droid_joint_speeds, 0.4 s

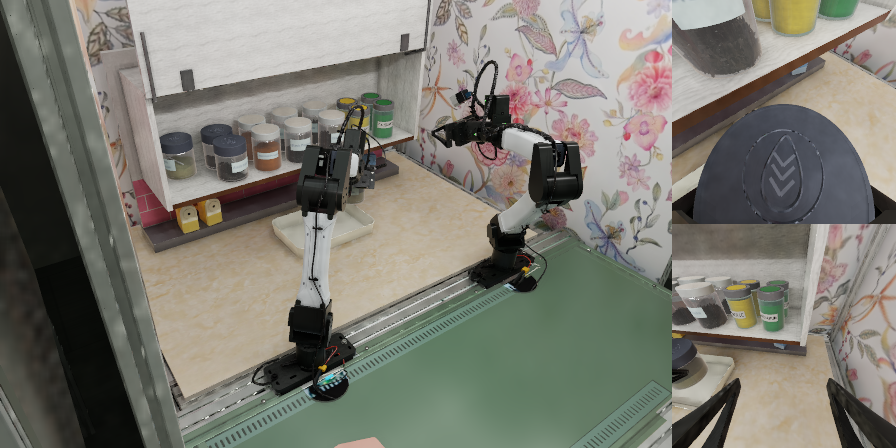R joints -26 53 43 -7 -32 -9, 327 -364 277, 96 13 -26, 13 -99 -1, 85. L joints -46 111 84 -9 -8 -5, 399 -81 167, 65 -49 -58, -61 -80 -2, 86. Camera -668 694 866, 69 -47 -54, -56 -83 0

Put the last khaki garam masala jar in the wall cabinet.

[0.00, 0.00, 0.00, 0.00, 0.00, 0.00, 0.07, 0.19, -0.35, -0.26, -0.08, -0.02, -0.01, 0.29]
